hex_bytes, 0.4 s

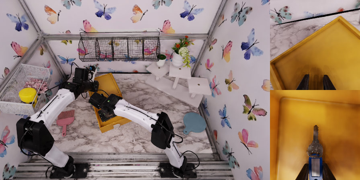R -157 722 381, -18 93 32, 87 0 50, 21. L -253 657 567, 17 69 70, 97 1 -24, 21. Camera 893, 0 78 62, 100 0 0

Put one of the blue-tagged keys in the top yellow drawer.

7E88068337F8802805C758008008008008007F6C53
